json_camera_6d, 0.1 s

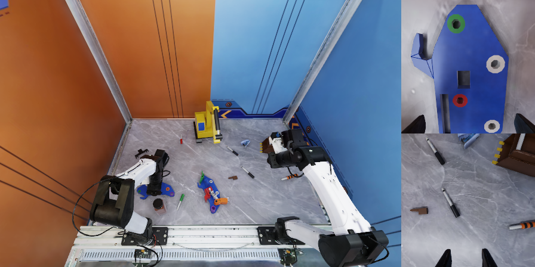R 328 123 756, -6 22 97, 99 -11 9, 30. L -239 281 869, -20 64 74, -6 -76 65, 88. Camera 874, 0 -65 -76
{"right": {"position": [0.328, 0.123, 0.756], "rotation": [-0.124, -0.970, 0.208, 0.990, -0.107, 0.088], "gripper": 0.030}, "left": {"position": [-0.239, 0.281, 0.869], "rotation": [-0.979, -0.082, -0.188, -0.061, -0.760, 0.647], "gripper": 0.088}}

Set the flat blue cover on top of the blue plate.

{"right": {"position": [0.329, 0.123, 0.756], "rotation": [-0.124, -0.970, 0.207, 0.990, -0.108, 0.088], "gripper": 0.031}, "left": {"position": [-0.242, 0.290, 0.881], "rotation": [-0.979, -0.081, -0.188, -0.061, -0.762, 0.645], "gripper": 0.087}}
